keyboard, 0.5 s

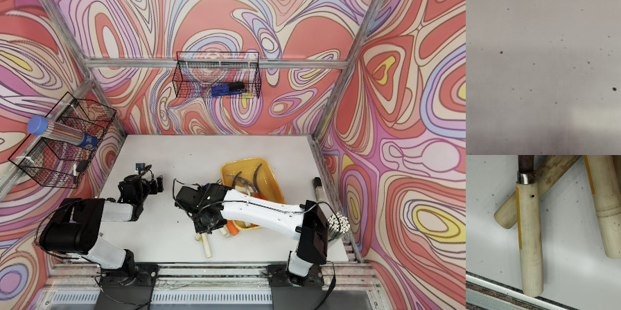R -82 705 268, -14 98 12, 94 9 32, 32. L -378 798 524, -4 45 89, 100 0 4, 93. Camera 883, 0 77 64, 100 0 0

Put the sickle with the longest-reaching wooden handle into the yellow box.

R> a4 r1 s4 z2
